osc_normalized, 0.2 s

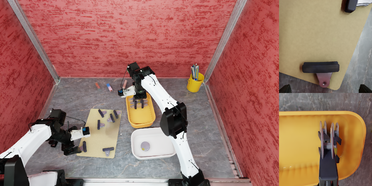R 442 -58 159, 24 8 -97, 95 17 25, 6. L 190 253 75, 6 -36 -93, -96 -29 4, 78. Camera -128 -62 888, 63 0 -77, 0 -100 0

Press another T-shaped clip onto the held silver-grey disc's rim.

[-0.004, 0.004, 0.005, 0.004, 0.006, 0.006, 1.00, 0.003, -0.001, 0.003, 0.000, 0.000, 0.000, -0.73]
